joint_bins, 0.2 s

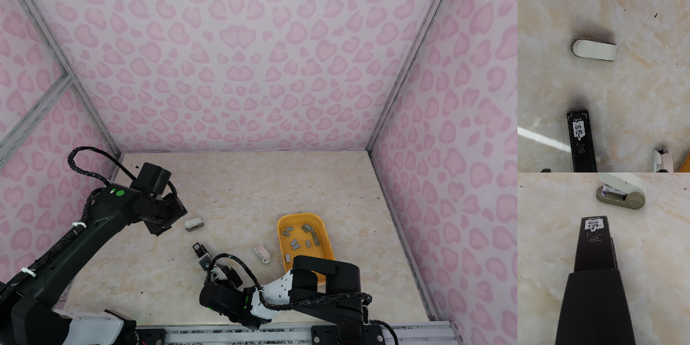R joints 79 108 43 23 39 19, 186 78 48, 73 44 -52, 59 -80 15, 38. L joints -22 78 72 -60 2 -58, 290 180 197, 34 -19 -92, 52 -78 35, 59. Camera -116 -56 890, 64 -1 -77, -2 -100 0

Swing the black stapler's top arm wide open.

127 119 143 91 127 123 0 125 134 141 113 136 122 159
